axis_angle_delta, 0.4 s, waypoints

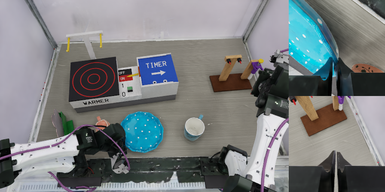R 242 -415 262, 79 -33 -52, -38 -93 1, 0. L 116 127 48, 19 -43 -88, -34 81 -47, 5. Camera -193 7 938, 51 2 -86, -1 -100 -3

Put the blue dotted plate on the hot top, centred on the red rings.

right position: 0.2 0.1 -0.2; rotation: 0.39 0.58 0.71 0.5
left position: 1.0 -2.1 2.8; rotation: -0.92 -0.38 0.00 5.8; gripper: 0.0
